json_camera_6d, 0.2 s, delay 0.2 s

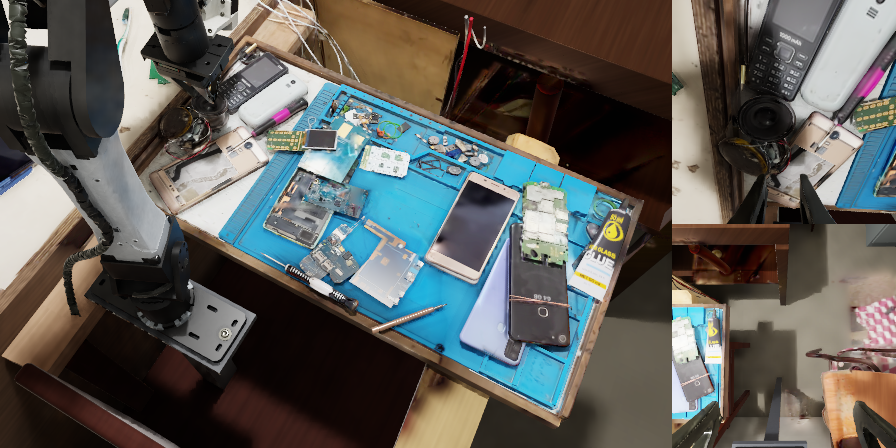R 496 29 436, 24 3 97, 88 42 -23, 93. L -184 -183 803, 2 44 90, 93 33 -19, 26. Camera 709, 0 -47 -88
{"right": {"position": [0.496, 0.029, 0.436], "rotation": [0.417, -0.905, -0.076, 0.877, 0.423, -0.228], "gripper": 0.093}, "left": {"position": [-0.184, -0.183, 0.803], "rotation": [0.378, -0.833, 0.404, 0.926, 0.329, -0.187], "gripper": 0.026}}

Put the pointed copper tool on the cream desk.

{"right": {"position": [0.496, 0.029, 0.436], "rotation": [0.417, -0.905, -0.077, 0.877, 0.424, -0.228], "gripper": 0.093}, "left": {"position": [-0.080, -0.103, 0.751], "rotation": [0.638, -0.719, 0.276, 0.768, 0.566, -0.299], "gripper": 0.026}}
